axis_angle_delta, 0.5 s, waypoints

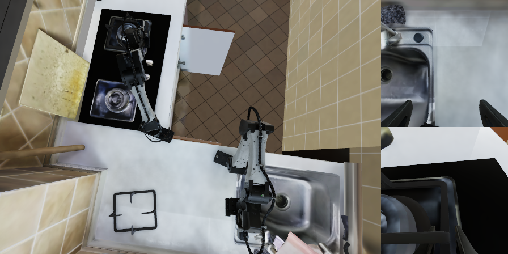R -513 -535 35, -84 -22 -50, -23 97 -5, 25. L 201 285 214, 47 14 -87, 27 -96 0, 83. Camera 53 3 1070, -14 -6 -99, -38 92 0

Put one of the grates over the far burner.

right position: 1.5 0.3 0.0; rotation: 0.95 -0.08 0.30 2.2; gripper: 2.5
left position: 0.0 0.0 0.0; rotation: -0.64 0.71 -0.31 0.1; gripper: 8.4
